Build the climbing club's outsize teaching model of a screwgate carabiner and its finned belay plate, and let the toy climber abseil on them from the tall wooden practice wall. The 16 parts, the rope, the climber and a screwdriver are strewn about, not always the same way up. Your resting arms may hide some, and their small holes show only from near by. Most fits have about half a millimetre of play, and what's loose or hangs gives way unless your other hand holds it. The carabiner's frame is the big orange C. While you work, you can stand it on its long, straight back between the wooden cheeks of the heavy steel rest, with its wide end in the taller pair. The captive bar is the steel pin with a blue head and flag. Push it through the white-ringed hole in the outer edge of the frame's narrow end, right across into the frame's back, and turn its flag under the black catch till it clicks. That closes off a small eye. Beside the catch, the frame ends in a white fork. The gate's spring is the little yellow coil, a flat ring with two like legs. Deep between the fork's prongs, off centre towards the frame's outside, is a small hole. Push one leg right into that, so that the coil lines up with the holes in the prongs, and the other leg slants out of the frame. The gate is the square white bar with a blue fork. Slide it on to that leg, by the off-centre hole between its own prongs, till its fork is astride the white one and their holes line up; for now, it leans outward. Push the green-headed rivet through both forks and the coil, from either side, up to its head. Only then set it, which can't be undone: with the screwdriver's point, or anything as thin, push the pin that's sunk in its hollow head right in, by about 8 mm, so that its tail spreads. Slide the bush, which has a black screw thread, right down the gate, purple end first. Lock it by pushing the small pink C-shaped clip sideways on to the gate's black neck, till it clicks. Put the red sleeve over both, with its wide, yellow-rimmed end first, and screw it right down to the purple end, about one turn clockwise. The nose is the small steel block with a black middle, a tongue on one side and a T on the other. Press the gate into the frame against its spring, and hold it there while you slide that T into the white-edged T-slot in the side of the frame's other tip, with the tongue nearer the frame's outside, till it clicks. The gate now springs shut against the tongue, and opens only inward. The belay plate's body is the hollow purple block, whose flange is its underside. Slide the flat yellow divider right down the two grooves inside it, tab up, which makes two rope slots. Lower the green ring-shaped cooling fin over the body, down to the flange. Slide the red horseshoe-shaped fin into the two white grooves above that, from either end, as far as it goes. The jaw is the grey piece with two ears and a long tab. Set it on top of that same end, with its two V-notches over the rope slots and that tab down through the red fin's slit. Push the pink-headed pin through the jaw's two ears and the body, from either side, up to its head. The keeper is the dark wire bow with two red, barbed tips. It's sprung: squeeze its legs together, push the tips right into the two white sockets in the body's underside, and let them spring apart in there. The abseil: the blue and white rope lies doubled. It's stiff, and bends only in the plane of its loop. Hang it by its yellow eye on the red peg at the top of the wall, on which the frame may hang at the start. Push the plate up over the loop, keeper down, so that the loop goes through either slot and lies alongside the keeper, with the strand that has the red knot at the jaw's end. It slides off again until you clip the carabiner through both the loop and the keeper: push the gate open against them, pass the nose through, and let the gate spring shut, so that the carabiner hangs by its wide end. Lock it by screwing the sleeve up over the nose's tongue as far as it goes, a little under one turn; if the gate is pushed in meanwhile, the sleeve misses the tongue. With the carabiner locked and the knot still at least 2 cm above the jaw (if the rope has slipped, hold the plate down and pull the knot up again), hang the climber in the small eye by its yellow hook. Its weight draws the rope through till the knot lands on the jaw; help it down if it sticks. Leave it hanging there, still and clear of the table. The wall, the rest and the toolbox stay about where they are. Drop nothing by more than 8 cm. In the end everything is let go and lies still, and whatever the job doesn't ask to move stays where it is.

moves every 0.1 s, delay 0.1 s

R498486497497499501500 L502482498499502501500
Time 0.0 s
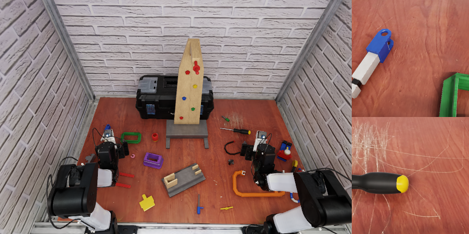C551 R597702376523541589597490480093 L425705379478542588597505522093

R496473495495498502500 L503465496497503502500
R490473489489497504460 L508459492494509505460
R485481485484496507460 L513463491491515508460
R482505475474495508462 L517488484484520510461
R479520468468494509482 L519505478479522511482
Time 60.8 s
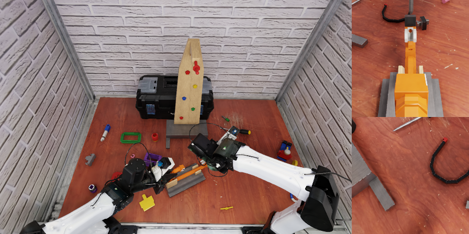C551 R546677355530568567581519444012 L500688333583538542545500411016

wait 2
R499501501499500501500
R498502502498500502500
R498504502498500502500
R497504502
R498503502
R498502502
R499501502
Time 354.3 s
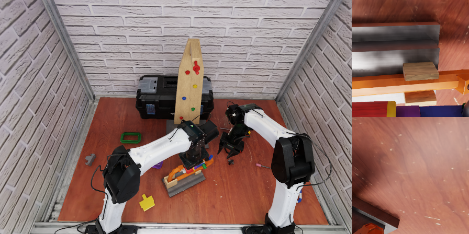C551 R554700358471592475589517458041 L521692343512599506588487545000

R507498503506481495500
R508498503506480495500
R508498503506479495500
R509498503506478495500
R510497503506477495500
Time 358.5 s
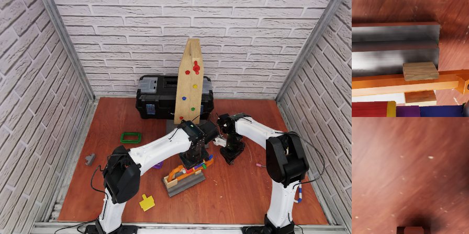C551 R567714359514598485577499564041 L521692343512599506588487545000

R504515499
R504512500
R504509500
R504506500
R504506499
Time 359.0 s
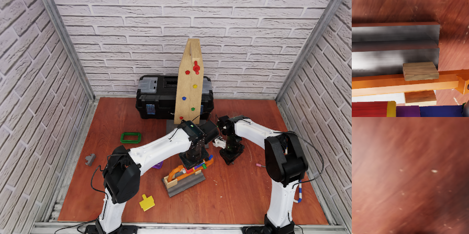C551 R567717359514598486577499564041 L521692343512599506588487545000

R504505499
R504505499
R504504499
R503502500
hold
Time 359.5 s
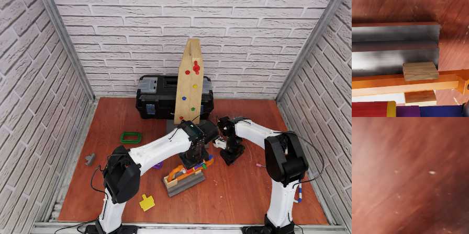C551 R568718359514598485577499563041 L521692343512599506588487545000

hold
R500499500500500500494
R500499500500500500494
R500499500500500500488
R500499500500500500488
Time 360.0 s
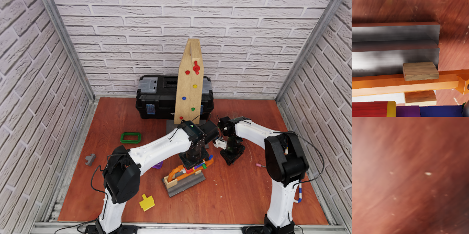C551 R568719359514598486577498563034 L521692343512599506588487545000

R500499500500500500488
R500499500500500500488
R500499500500500500488
R500499500500500500494
R500499500500500500494
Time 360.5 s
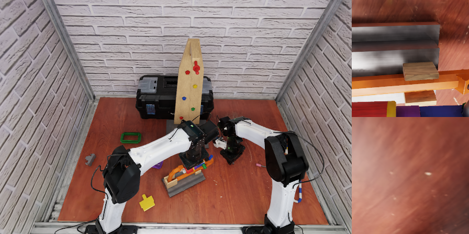C551 R568719359514598486577498563023 L521692343512599506588487545000

R500499500500500500494
R500499500500500500504
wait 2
R501480499
R502460498501499500500
R508441495508495500500
R515428493515492501500
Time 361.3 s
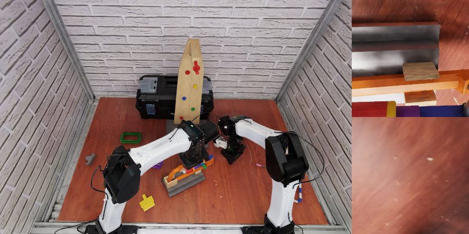C551 R569715359514598485577499564023 L521692343512599506588487545000

R520429485520488499500
R523440479520486497500
R522459475518485493500
R519470477518485491500
R514480480520485489500
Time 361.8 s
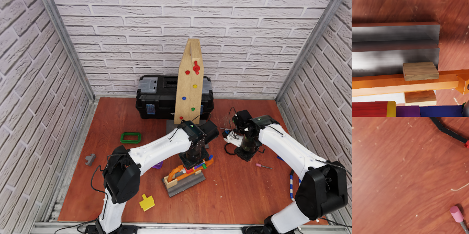C551 R576691352516598511567481571023 L521692343512599506588487545000

R509484485522484489500
R506491490523485488500
R504495496524486488500
R500500500525486489500
R497502503526487489500
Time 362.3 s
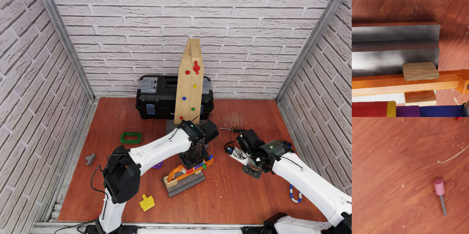C551 R580689340525590534546458578023 L521692343512599506588487545000

R493503507528487491500
R489504510529488492500
R484503512530489494500
R480501514531489496500
R475498514532490500500
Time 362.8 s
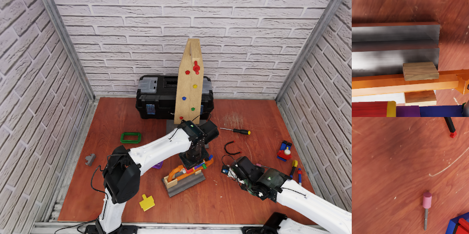C551 R578697336527575560521435573023 L521692343512599506588487545000

R472495514533490503500
R466490512533490506500
R462487510533490509500
R456481507532490513500
R452477504531491515500
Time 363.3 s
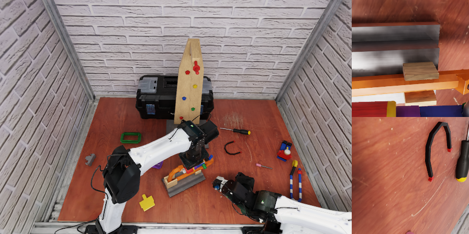C551 R568702335514554583503416554023 L521692343512599506588487545000

R450472501528492518500
R449468499526493521500
R456468499522496522500
R457467496518497523500
R457467494515497523500
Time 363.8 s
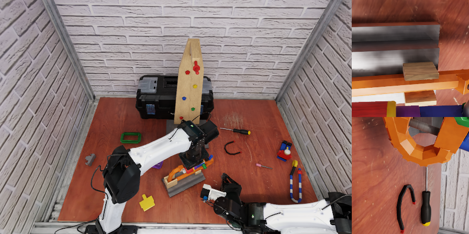C551 R551700333494532594503405532023 L521692343512599506588487545000

R454466492514496523500
R464469495511498521500
R461467495510498522500
R458466493508498523500
R451467490508497523500
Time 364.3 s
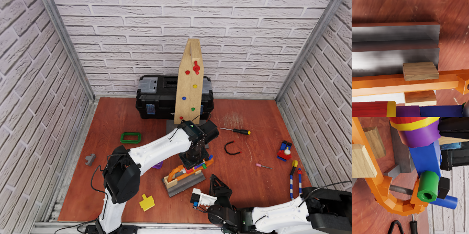C551 R537696330484521596511403523023 L521692343512599506588487545000

R462470492506498522500
R466472493505498521500
R469473495504499520500
R467475494504498519500
R470476494503498518500
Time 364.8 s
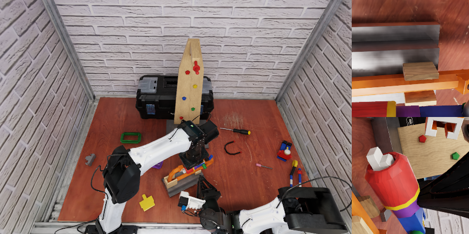C551 R524691328476513596520404518023 L521692343512599506588487545000

R476478495503499517500
R482479496502499515500
R485482500502500514500
R488483503501500513500
R489485505501500512500
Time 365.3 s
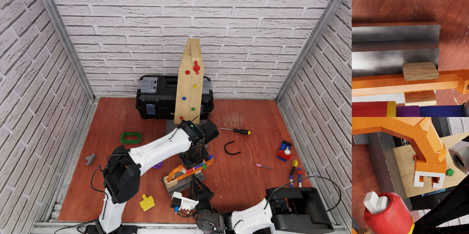C551 R517689327473510596525405517023 L521692343512599506588487545000

R489485507501500511500
R489486508501500511500
R488487508500499511500
R489486504500498511500
R491486502500498511500
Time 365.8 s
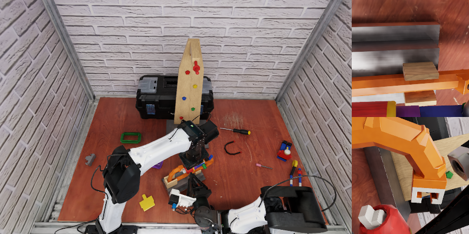C551 R515689330474509596526405516023 L521692343512599506588487545000

R492487500500499511500
R493487500501499511500
R493487500501499511500
R493487500501499510500
R494488500500500509500
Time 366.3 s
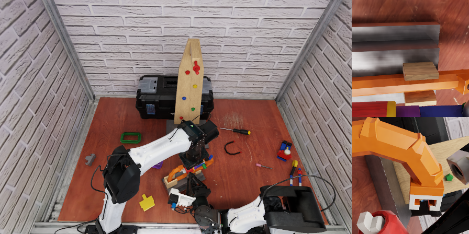C551 R514688330473508596528405516023 L521692343512599506588487545000

R496491500500500507500
R498494500500500505500
R500497500500500503500
hold
hold
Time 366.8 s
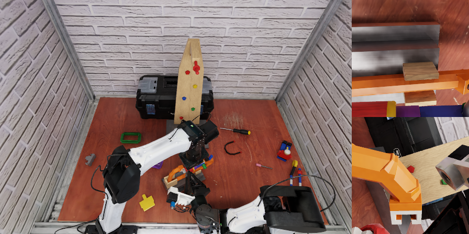C551 R513685330473506596534407516023 L521692343512599506588487545000

hold
hold
R500502502
R499502504499500499500
R498502506
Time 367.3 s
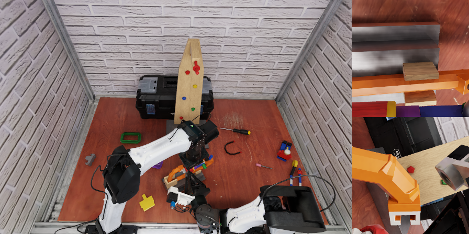C551 R513685330472506596535408516023 L521692343512599506588487545000

R497503506
R495502506
R495502506
R496503505
R497504502499500497500
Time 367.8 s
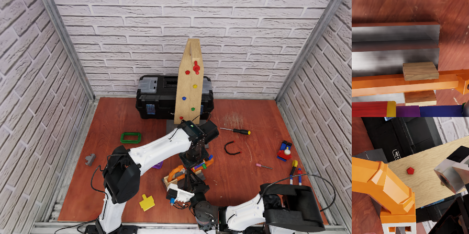C551 R512685332473506596537408516023 L521692343512599506588487545000

R497505501499500496500
R498505500499500496500
R498504500500500497500
R499503500
R499503500
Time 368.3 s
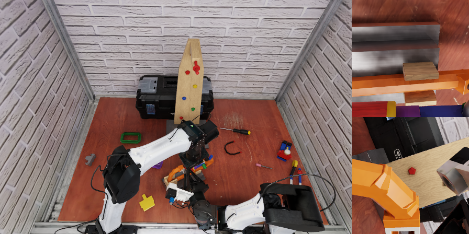C551 R512685333473507596536408517023 L521692343512599506588487545000

R499502500
hold
hold
hold
hold
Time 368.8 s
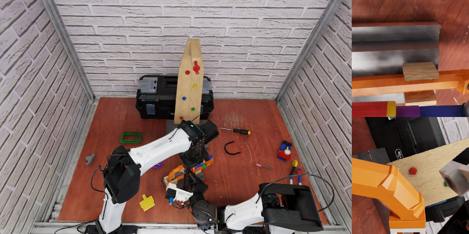C551 R512686333473507596535408517023 L521692343512599506588487545000

R499500501
R499501502499500498500
R498501502
R499501503
R500499502
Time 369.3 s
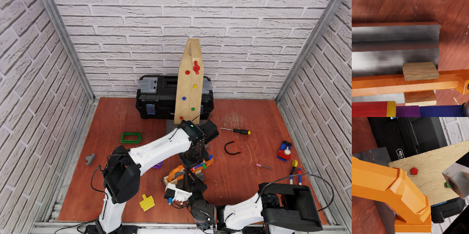C551 R511686333473508596532407517023 L521692343512599506588487545000

R500499502
hold
R500498501
R501498501
R501498501
R501498500
R501498500
R500498500
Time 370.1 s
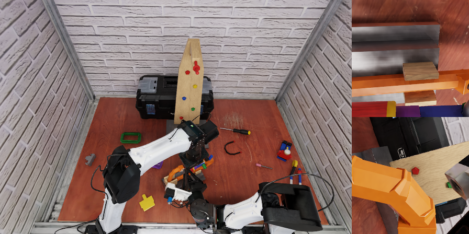C551 R511687334473509596531407517023 L521692343512599506588487545000

R500498500
R500498500
R500498500
R501498500
R501498500
hold
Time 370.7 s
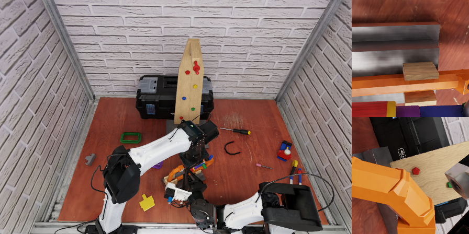C551 R511686334473509596532407518023 L521692343512599506588487545000

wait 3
R498500500
R496499499
R496499501
R495499502
R496499503
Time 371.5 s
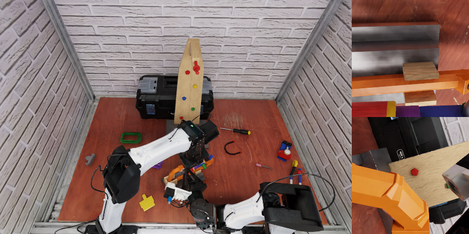C551 R511686334473509596533407518023 L521692343512599506588487545000

R496500504
R495501505
R494502505
R494502506
R494503507
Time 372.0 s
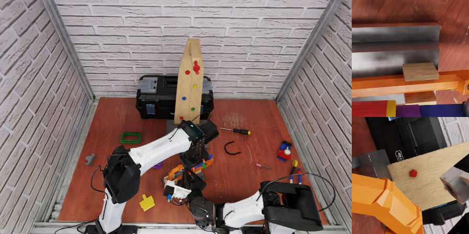C551 R510685335473508596534408518023 L521692344512599506588487545000

R493503508
R500500500500500500500
hold
R501500500
R500501500
R501501498
R502501497
R504501495
R505501494
R505502495
R504503496
R503504496
